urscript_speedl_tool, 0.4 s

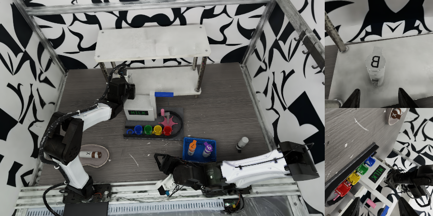R -21 775 245, -69 43 59, -59 -80 -11, 56. L -191 780 622, 9 47 88, 99 1 -11, 54. Camera 933, -2 85 53, 100 2 0

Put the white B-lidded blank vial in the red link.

speedl(in_tool([0.000, 0.000, 0.000, 0.00, 0.00, 0.00]), a=5) # right
rq_move(106) # right
speedl(in_tool([0.020, -0.006, 0.049, -0.31, 0.00, 0.16]), a=5) # left
rq_move(110) # left
